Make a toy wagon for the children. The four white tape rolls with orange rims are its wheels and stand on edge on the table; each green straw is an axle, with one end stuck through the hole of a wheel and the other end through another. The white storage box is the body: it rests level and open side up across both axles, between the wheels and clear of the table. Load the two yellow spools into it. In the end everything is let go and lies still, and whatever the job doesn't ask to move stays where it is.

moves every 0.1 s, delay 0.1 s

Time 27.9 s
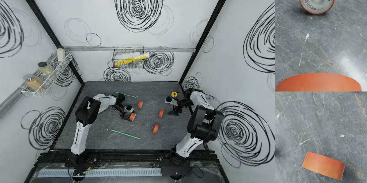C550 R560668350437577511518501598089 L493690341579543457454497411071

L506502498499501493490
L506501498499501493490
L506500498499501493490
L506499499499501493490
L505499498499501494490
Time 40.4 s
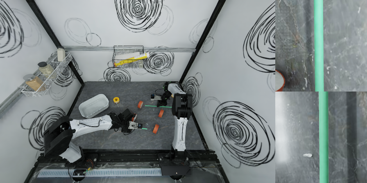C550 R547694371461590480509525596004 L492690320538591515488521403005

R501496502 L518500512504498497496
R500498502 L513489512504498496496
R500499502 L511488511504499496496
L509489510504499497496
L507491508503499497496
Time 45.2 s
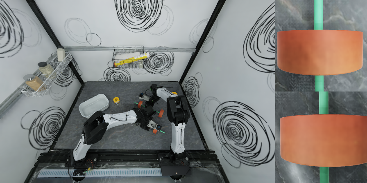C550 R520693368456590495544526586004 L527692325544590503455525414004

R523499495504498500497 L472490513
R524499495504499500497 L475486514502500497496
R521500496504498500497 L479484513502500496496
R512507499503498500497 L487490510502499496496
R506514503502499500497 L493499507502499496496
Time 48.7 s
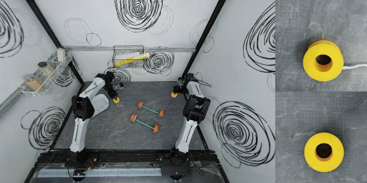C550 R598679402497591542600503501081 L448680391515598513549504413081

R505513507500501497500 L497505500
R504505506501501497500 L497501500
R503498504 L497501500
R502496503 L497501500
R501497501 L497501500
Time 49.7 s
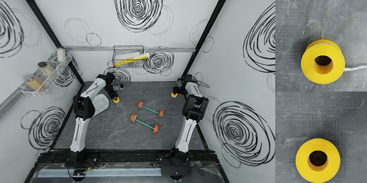C550 R600683404500591542600500500081 L447682391513598511550503414081

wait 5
L502518500497500500500
L504535500495500501500
L505545501495500501500
L505549502495500501500
L506539501
L506529503
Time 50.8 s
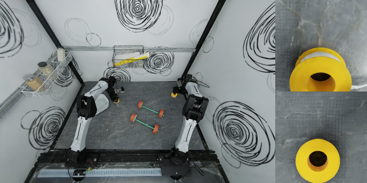C550 R600683404500591542600500500081 L447695391511599505551499414081

L505521501500500499500
L504517501
L504514500
L504514499
L504510498499501500460
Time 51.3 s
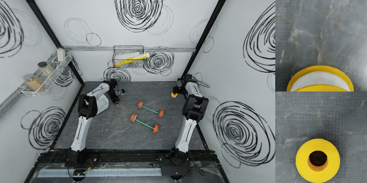C550 R600683404500591542600500500081 L448701391511599505551499414081

L504509498499501500460
L503505496498501500460
L503502496498501500460
L501473498501504498460
L500444501505507496460
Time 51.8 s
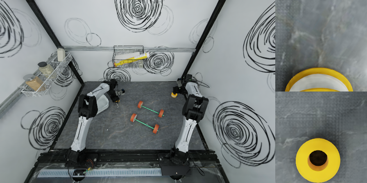C550 R600683404500591542600500500081 L448701391511599506551499414057

L491428500510515496490
L484419496515522496490
L463423483513525500490
L447433475510524504490
L436456468505521506490
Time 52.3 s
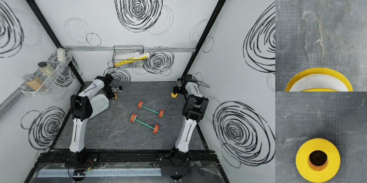C550 R600683404500591542600500500081 L442682389514598513535507407057

L431477461500519507490
L429493458496517507490
L429499459496515507490
L433503461497513506490
L437504462498511505490
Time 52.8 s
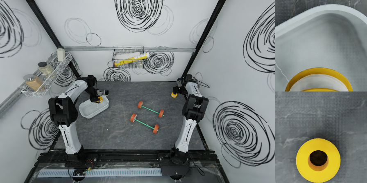C550 R600683404500591542600500500081 L413679374508600505520503402057

L452508474501508504490
L465511484503505503490
L481526494503504502490
L491539500502503500490
L497535501502502500490
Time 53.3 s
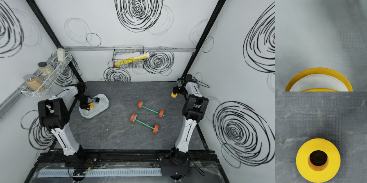C550 R600683404500591542600500500081 L396689363505600499516498401057

L499531499500502499490
L499519497499501499517
L499509496499501499517
L499502496499501499515
L500500494
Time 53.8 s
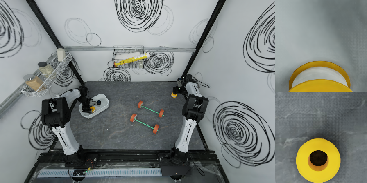C550 R600683404500591542600500500081 L396698363505600499516498401072

L499481494499501499500
L499462494501501499500
L499444493500500499500
L499431493500499500500
L502441496498491500500
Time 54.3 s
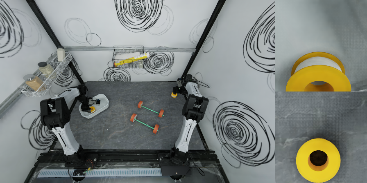C550 R600683404500591542600500500081 L396691364505600499516498401073

L506459495496484501500
L512475497494471502500
L516482501495462503500
L521487508496457503469
L521491510497455503469
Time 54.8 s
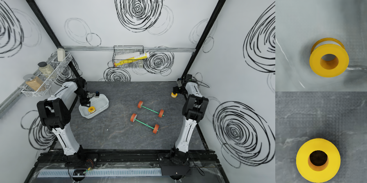C550 R600683404500591542600500500081 L398676368502600501541500409065

L521494510498454504484
L520494510499453504500
L521493512501453504500
L521493513503453504500
L521494513504454503500
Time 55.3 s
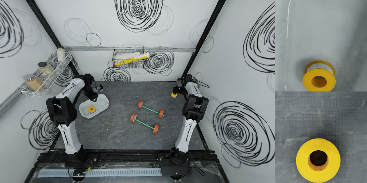C550 R600683404500591542600500500081 L408674375497600503581504442042

L520495513504454503500
L520495514505454503500
L519495514506454503500
L518496511506454502500
L517496510507454502500
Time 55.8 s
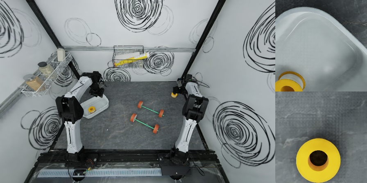C550 R600683404500591542600500500081 L418672382492599508599509491042

L515496509508454502500
L514497509508454502500
L512498509508456502500
L511500509509458502500
L507504507507467502500
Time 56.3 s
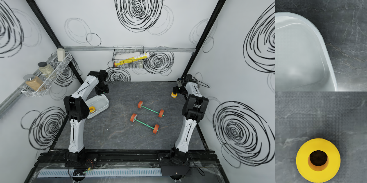C550 R600683404500591542600500500081 L426672387487598513590506542042

L505507506505475502500
L500514504502485502500
L496520502499493503500
L495516500498497503500
L495511500498499503500
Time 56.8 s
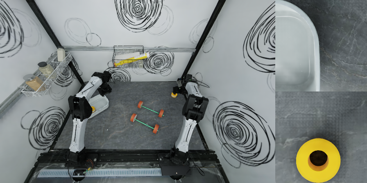C550 R600683404500591542600500500081 L429676388484598512578505563042

L496506500499500503500
L496503500
L496502500
L496503499
L496503499
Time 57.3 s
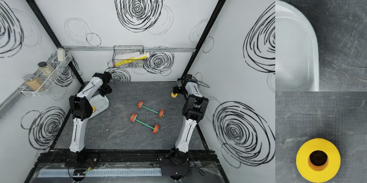C550 R600683404500591542600500500081 L429677389483598512578505563042

L497502499
hold
hold
hold
hold
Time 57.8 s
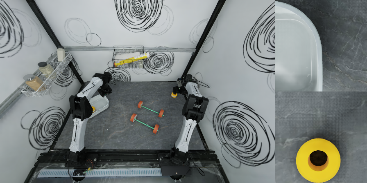C550 R600683404500591542600500500081 L428678388481598512577507563042

hold
L501508500498499499500
L502517501495498499500
L502528501494499499500
L501535501494500499500
L500531498495500499500
L499527499497500499500
L499522500498499498500
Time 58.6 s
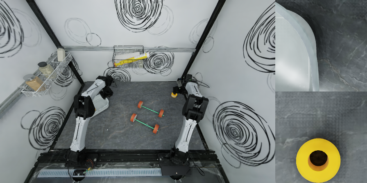C550 R600683404500591542600500500081 L428689388480598504577513562042

L499518500498499498500
L499512501498499498460
L499508499498499498460
L499505499499499498480
L501504501
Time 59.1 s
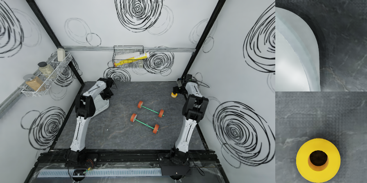C550 R600683404500591542600500500081 L427694388478598502577516562004

L501499501500499497500
L501494500500499497500
L502483497498500497496
L504472495497501497496
L513460496500508495497
